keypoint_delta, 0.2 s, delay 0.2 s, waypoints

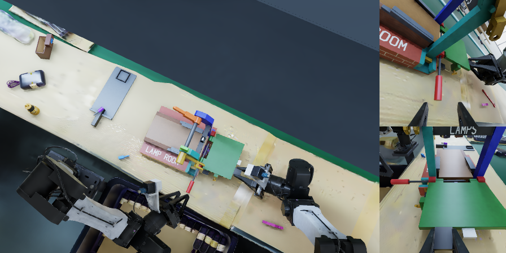R 155 989 130, -86 35 37, 40 0 92, 22. L -26 985 57, 68 36 64, 64 -72 -27, 40. Camera 1053, 0 96 27, 100 0 0

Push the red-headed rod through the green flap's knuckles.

R501501501508498518491498478 L498503503499497502492501505
